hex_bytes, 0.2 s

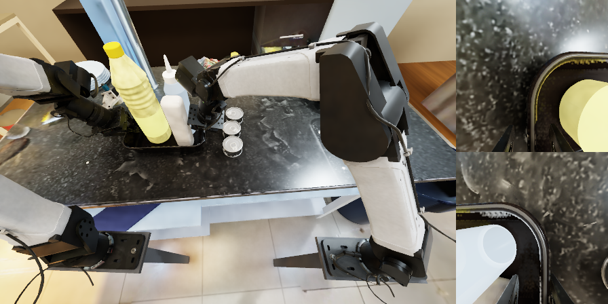R -90 421 381, -28 92 29, 96 28 3, 32. L -332 422 374, 26 92 31, 96 -28 3, 37. Camera 459, -1 83 56, 100 1 0

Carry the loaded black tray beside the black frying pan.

8057FF7FF800800800A967F78018018008008009E4
